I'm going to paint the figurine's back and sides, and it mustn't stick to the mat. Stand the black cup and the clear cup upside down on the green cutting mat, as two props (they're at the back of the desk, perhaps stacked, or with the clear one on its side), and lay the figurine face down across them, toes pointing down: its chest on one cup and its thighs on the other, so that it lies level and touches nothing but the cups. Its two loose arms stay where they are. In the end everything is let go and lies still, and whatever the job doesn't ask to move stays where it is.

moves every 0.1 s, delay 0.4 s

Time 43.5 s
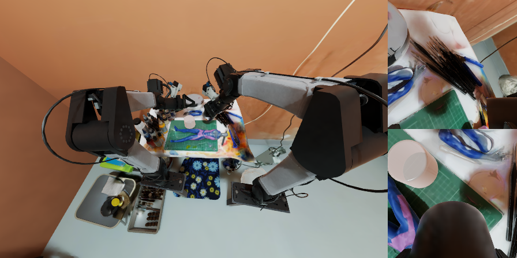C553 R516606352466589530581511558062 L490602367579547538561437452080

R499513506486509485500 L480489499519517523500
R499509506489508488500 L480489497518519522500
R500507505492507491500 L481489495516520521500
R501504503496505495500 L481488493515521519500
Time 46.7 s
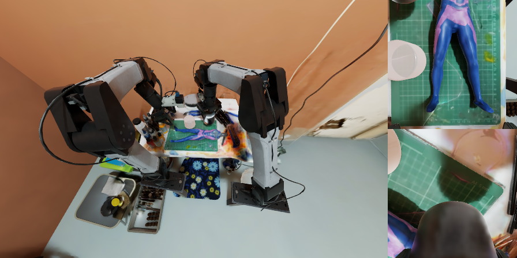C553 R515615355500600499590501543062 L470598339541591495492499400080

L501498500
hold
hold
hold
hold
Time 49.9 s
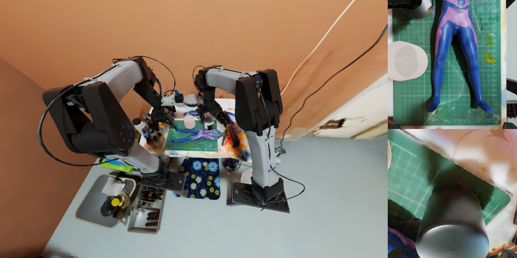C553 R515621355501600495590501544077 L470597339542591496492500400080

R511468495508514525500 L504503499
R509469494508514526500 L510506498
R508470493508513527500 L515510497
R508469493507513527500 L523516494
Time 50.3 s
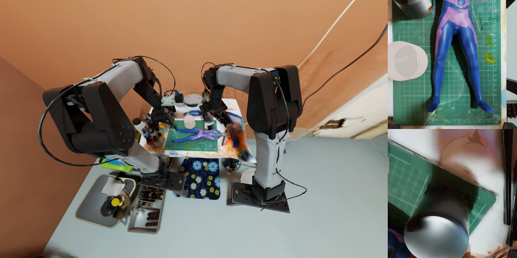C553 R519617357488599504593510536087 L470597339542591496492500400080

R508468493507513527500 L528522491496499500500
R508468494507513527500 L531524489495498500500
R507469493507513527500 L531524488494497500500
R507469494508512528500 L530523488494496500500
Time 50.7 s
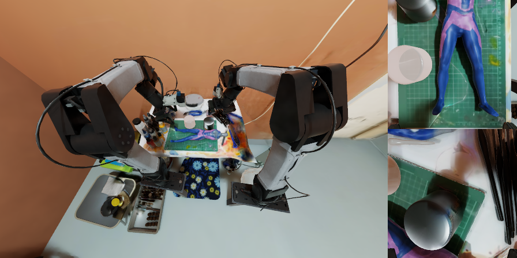C553 R526612357467593517593528524087 L473598340542591499492503400080

R507469493507512528500 L529523488495496501500
R508468492507511528500 L525522488495496501500
R508468492507511528500 L521520489495496501500
R508468492507511528500 L513517490495496502500
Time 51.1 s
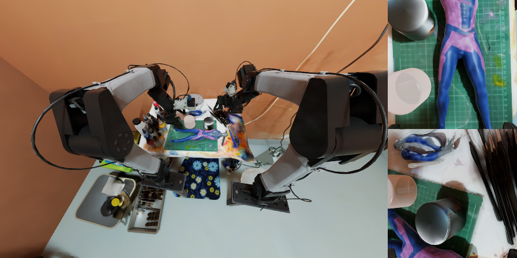C553 R531607357450581532587548514087 L483603339542591499490503401080

R508469491506511528500 L508515491496497502500
R508470490505510528500 L503513493496498502500
R509470490504510529500 L500512493497499502500
R510472489503510529500 L499511494497499502500
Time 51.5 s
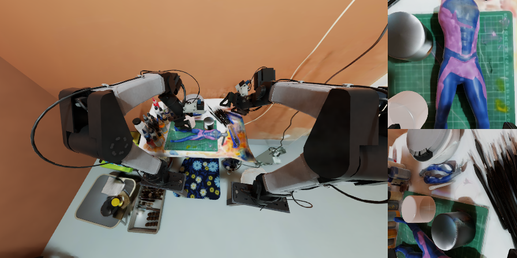C553 R537602358439563549575566509087 L492607338543590499491503400080

R510473489502509529500 L500511494497500502500
R510475488501509529500 L500511494497500502500
R509478489500508528500 L500510494497500502500
R505484489497505523500 L499509495498500502500
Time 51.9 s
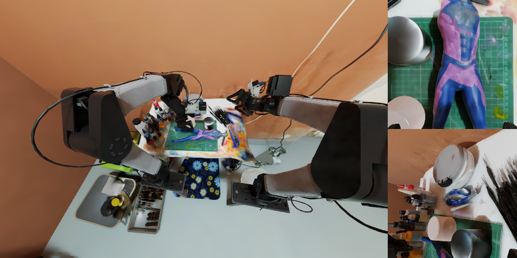C553 R543595359435540564559581509087 L493608338543590498493502400080

R504487491496504521500 L499506497
R504486493499504519500 L499504499
R505487494499504517500 L499502500
R505493495497504516500
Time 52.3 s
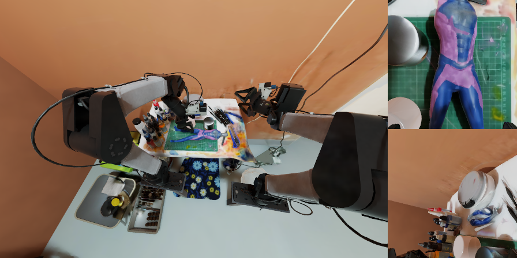C553 R548589358436518575540591511087 L493609337543590497493500400080

R506496497497505517500
R508496498499506518500
R508498499497506516500
R507501500495505513500
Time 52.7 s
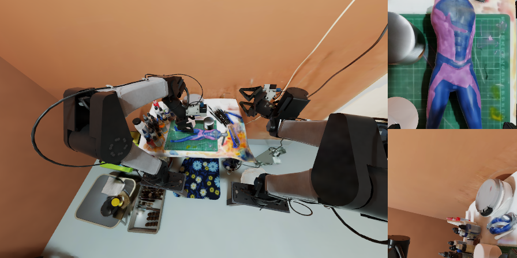C553 R550585357438505579527595514087 L493610336542591497493499400080

R506498501496504510500
R505497501498503507500
R504498500498502505500
R503499500498502503500
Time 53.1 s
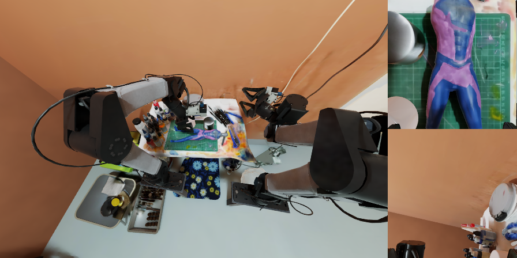C553 R551583356442496581515598516087 L493610336541591497493499400080

R503498500
R502498500
R501497499
R500497499
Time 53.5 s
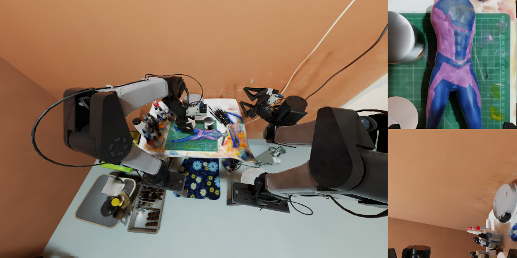C553 R552583356443494582510599514087 L493610336541591497493499400080

R500497498
R500497499
hold
hold
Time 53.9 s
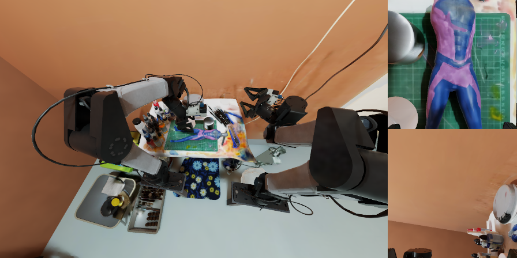C553 R553584356445495583508599512087 L493610336541591496493499400080

hold
L503505500
L506510499
L512522497
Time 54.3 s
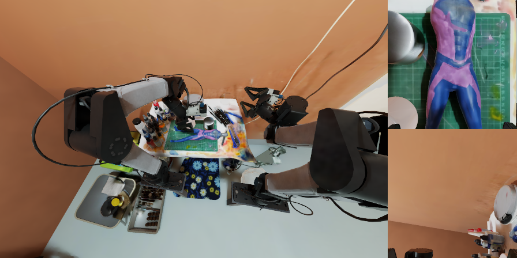C553 R553583356445494583508599512087 L493610336541591496493499400080

L517531496
L511524495497499501500
L510524494496499502500
L513526498
L513528497
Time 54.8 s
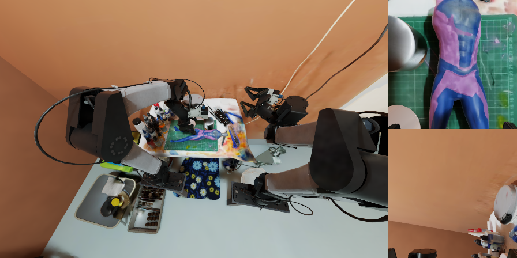C553 R553583356445494583508599512087 L496615337542591498491502400080

L510526494497498502500
L506517496498498501500
L504511497
L502505499499498501493
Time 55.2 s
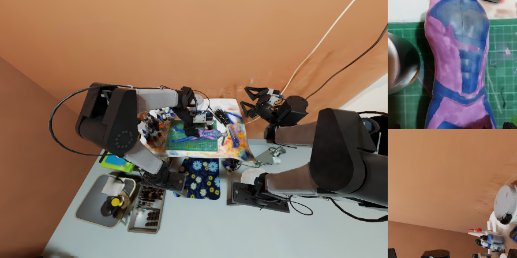C553 R553583356445494583508599512087 L501625336542591497490501400080

L502502499500499501493
L501500499500499501486
L500500499500499500486
L500500500500499500486
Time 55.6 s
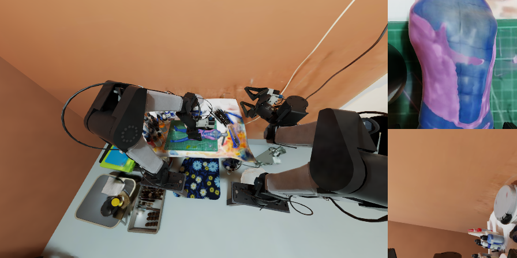C553 R553583356445494583508599512087 L503631335542591496491499400079

L500499501500499500486
L500499501500499500493
L500499501500499500493
L500495501500499500493
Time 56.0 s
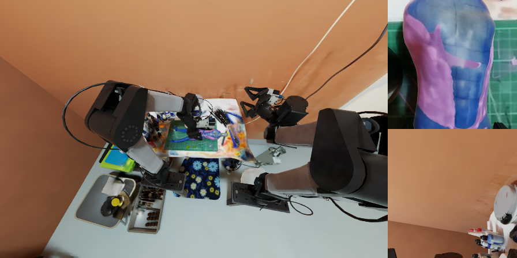C553 R553583356445494583508599512087 L503631335541591495491499400066

L500492501
L498480501
L497468501
L498454504503499499490
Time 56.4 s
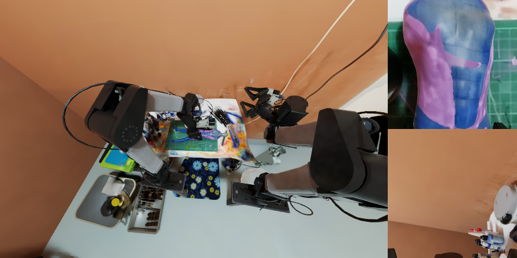C553 R553583356445494583508599512087 L503631335541591495491499400065

L503442511507500496490
L506450513508500494490
L505451512504497494490
L501449507498494495490
L502455508499494495490
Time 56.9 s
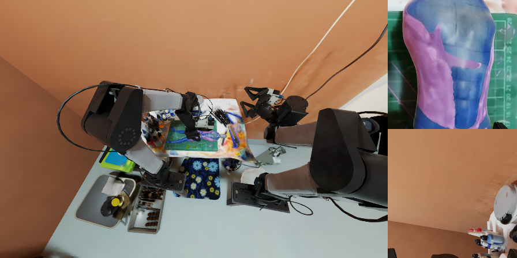C553 R553583356445494583508599512087 L500626331537592490492492401065

L505453512498490493490
L505450509492486492490
L506448512489483491490
L509454515487481489490
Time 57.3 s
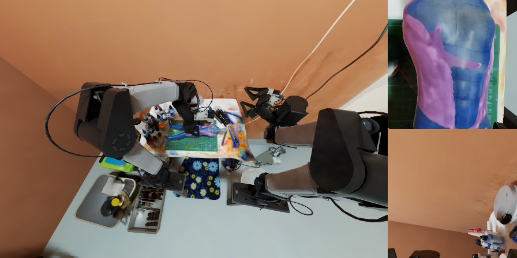C553 R553583356445494583509599512087 L500615332536593489496490401065

L510465515485481489490
L510470516484481488490
L512474517485481487490
L512476517485481486490
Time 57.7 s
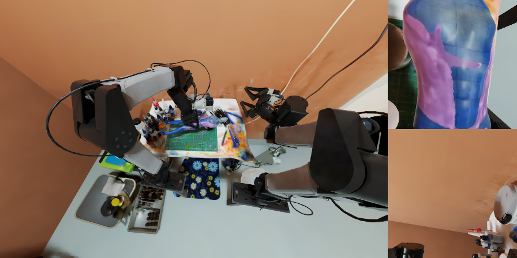C553 R553583356445494583509599512087 L499602334539591486509481402065

L513477515485481485490
L512478516484481484490
L513477516485481483490
L513476517485481482490
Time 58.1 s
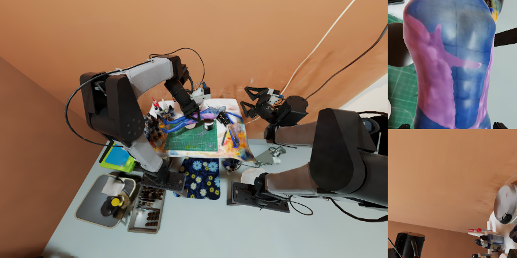C553 R553583356445494583509599512087 L500598339548586480527464411065

L513475517486481481490
L512474518486481480490
L512474519487482479490
L512474519487482478490
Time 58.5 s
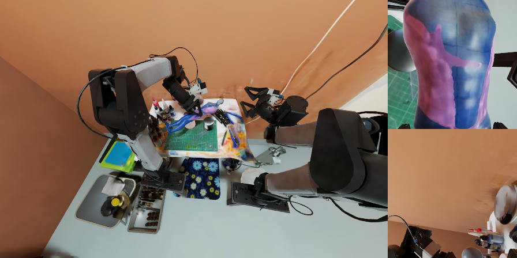C553 R553583356445494583509599512087 L501596342559577477539447425065

L512475518487482477490
L511477515486482476490
R496499500500498500500 L509478512485482476490
R493499501500496500500 L508475510485483475490
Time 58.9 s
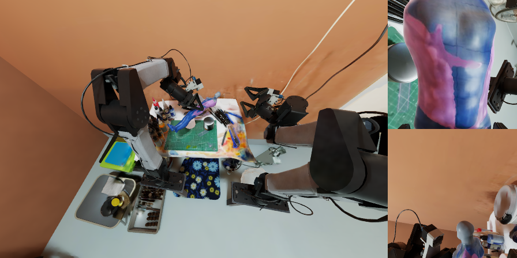C553 R553583356445494583509599512087 L503594347573566480545433441065

R484499502500492500500 L507470509486483474490
R476499504501488500500 L507464506486484473490
R468501506500486500500 L505462502486486474490
R466503506499486501500 L503465498483489476490
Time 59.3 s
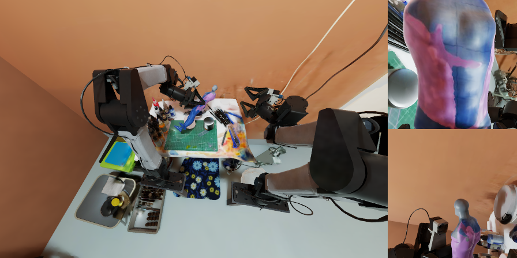C553 R553583356445494583509599512087 L506594355585551490542421456065

R466502505499487501500 L501471494481492479490
R468502505499488501500 L500476493481493481490
R469502505499489501500 L499479493482494483490
R472502505499490501500 L498482492481495485490
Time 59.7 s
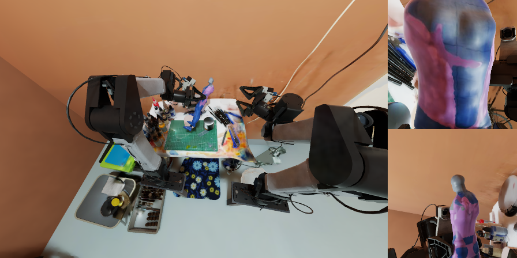C553 R546582357437494577508599514087 L509591362595531506531413463065

R479502504499492501500 L498486492482497489490
R482502504499493501500 L498488494485497490490
R484502504499493501500 L498488497491497491490
R484502503499492501500 L498491499492496492490
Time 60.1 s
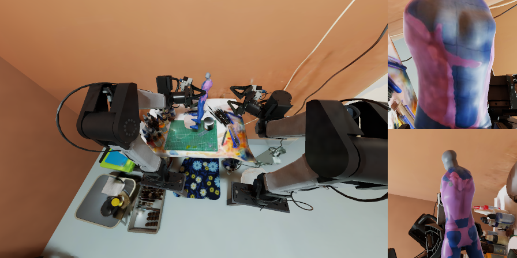C553 R536583358428494569506599515087 L510587363598513515517406469065

R485502503499493501500 L499498502490495493490
R488502502498494501500 L499501504491496496490
R488502501498494501500 L499501505493495496490
R488503502498494502500 L499497505497495495490
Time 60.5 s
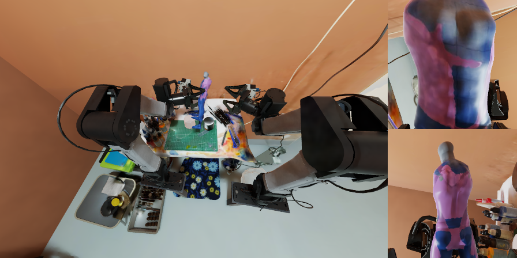C553 R531583359424494564506599516087 L509583361598503518507403476065

R486504502497493502500 L499498505498494494490
R488505502497494502500 L500500506496495495490
R491503501498495501500 L500500505496496497490
R493503501498496501500 L500498505498497498490
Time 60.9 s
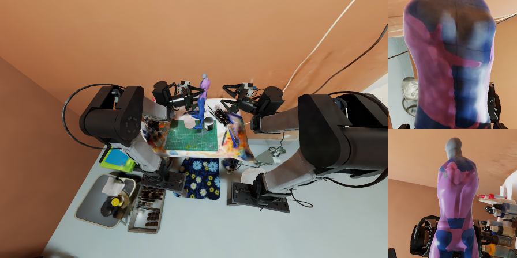C553 R529582359421494561505598517087 L509583361598498521502402482065

R494503501498497501500 L500496504
R495504502497498501500 L501497504
R495504502497498501500 L501497504
R496504501498498501500 L500497503
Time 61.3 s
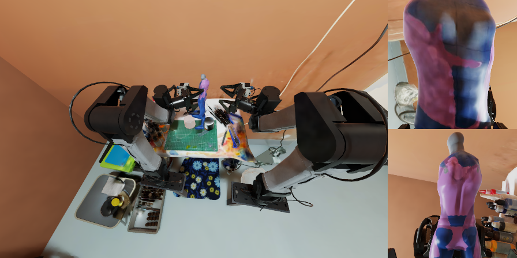C553 R527582360419493558504598517087 L508584361597495524498401485065

R498503501 L500497503
L500497502
L500497501
L500498501
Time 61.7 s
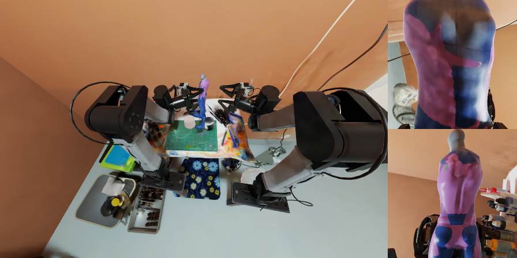C553 R526582360418494556504599516087 L509583362596494526498401486065

L500498501
L500498501
L500498501
L500498501
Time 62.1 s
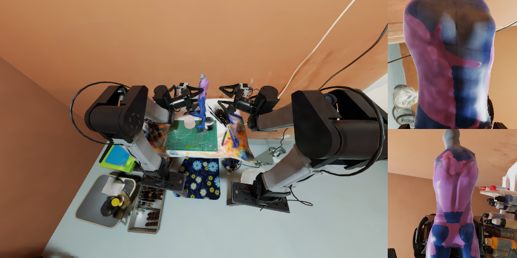C553 R526583360417494556503599514087 L508583362596494526498401486065

L500498501
L500498501
L500498501
L500498501
hold
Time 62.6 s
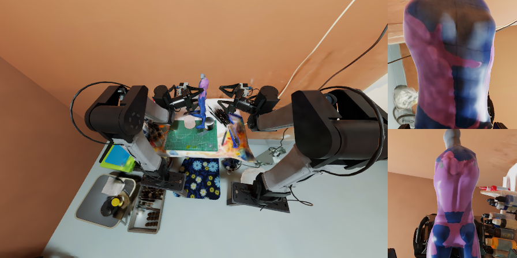C553 R526583360417494556503599515087 L508583362596494526498401485065

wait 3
R496499504
R493499507499500500500
R484498516498499500500
R477499523497499500500
R474499526
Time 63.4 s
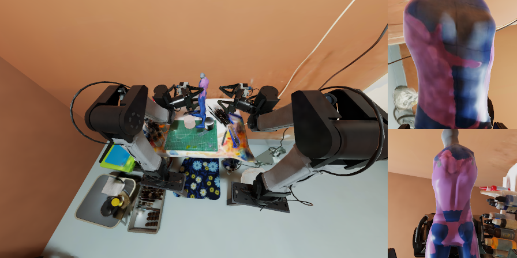C553 R525583360417494556503599515087 L508583362596494526498401485065

R474499525499503500500
R478499523500504500500
R481500522500505499500
R487501519500505499500
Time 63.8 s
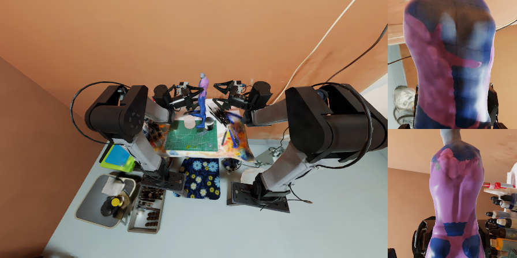C553 R518582364414495551502599513087 L508583362596494526498401485065

R490501517501505499500
R494502513500505499500
R497503510500504499500
R500503507500504499493
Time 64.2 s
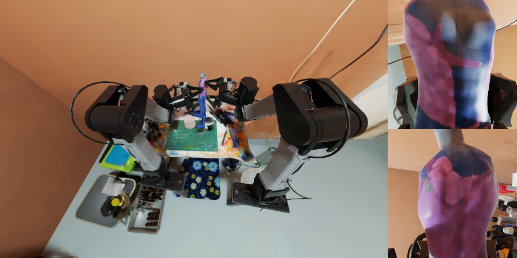C553 R509581370414495550501599512087 L508583363596494526498401485065

R502503506500504499493
R502502505500503499486
R502503504500503499486
R502503504500503499486
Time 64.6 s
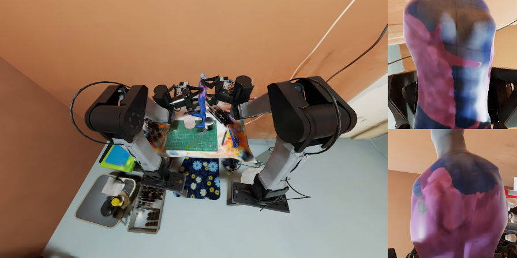C553 R506581373414494551501599513086 L508583363596494526498401485065

R502503503500502499486
R501502502500501499486
R500502501500501499486
R500500501500500500486
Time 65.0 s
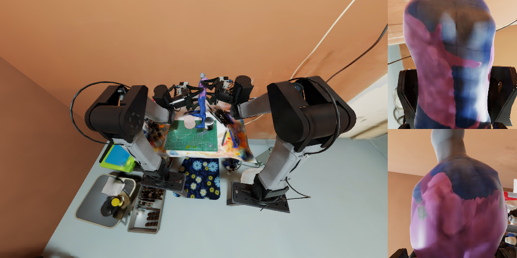C553 R506581374415494553501599513067 L508583363596494526498401485065

R500500501500500500493
R500500501500500500493
R500500500500500500493
hold
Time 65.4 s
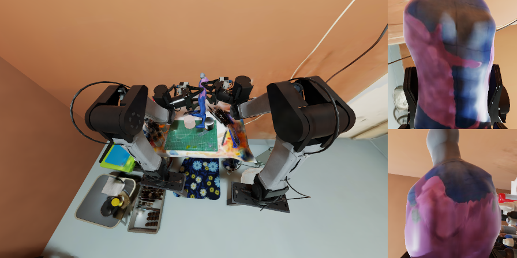C553 R506582374416495553502599512055 L508583363596494526498401485065

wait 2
L500500499500500500520
L500500499500500500520
L500500499499500500512
R500494499
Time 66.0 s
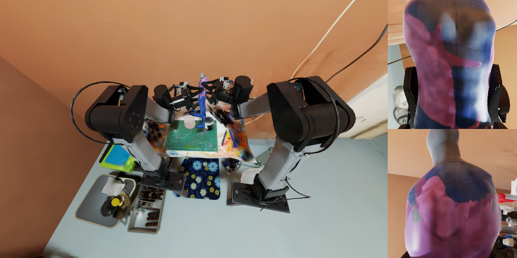C553 R506582374416495554502599512055 L508583363596494526498401485065

R500494499
R500494499
R500494499 L493501497
R500494499 L486502495
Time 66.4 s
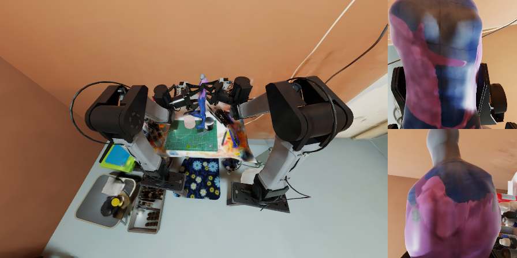C553 R506583375416497554503599511055 L508583363596494526498401484084

R500495498501499500490 L473502492499498500500
R500495498501498499490 L462503489498496500500
R500495498 L471504488497497500500
R499498497501494495490 L475501490496494500500
R498500496501491490490 L474499492496490499500
R497501492503486486490 L468493497497485499500
R496498490507483484490 L466491501497482499500
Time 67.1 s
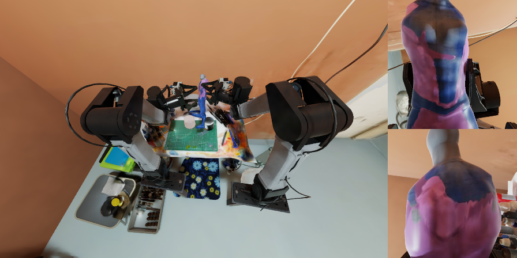C553 R506583375416497554503599511055 L500582362595493530498402481084

R497497489511481484490 L465489504498480499500
R496497488514480484490 L463489506500478500500
R495498487516479484490 L464490507500478500500
R496501489518478484490 L464491507500477500500
